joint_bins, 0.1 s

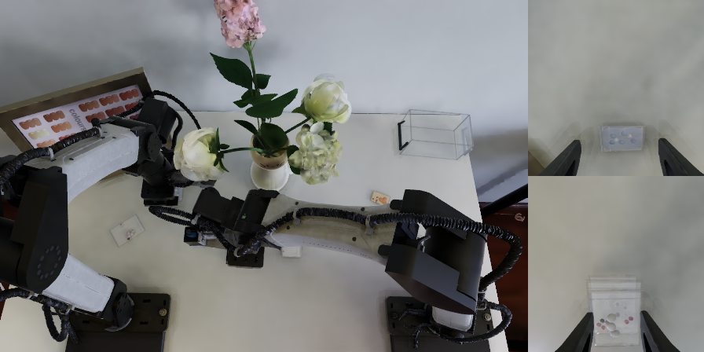R joints 71 117 79 -44 -4 -18, 126 74 27, -1 16 -99, 100 -2 -1, 42. L joints -14 96 51 -43 5 76, 256 231 18, -1 -9 -100, -100 0 1, 71. Camera -19 27 791, 37 1 -93, 1 -100 0

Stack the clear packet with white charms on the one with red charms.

128 128 128 128 128 128 84 128 128 128 128 128 128 191
